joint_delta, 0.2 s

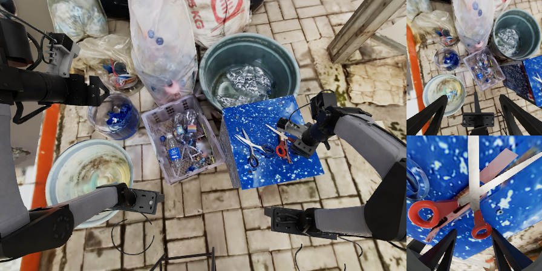R joints 2 97 56 -51 0 -57, 266 -295 15, -4 1 -100, 86 -51 -4, 62. L joints 13 76 98 -84 8 10, 273 353 297, 46 -2 -89, 2 -100 3, 92. Camera 55 0 713, 29 9 -95, 12 -99 -6

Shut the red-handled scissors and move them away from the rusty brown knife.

R498500504498500499499
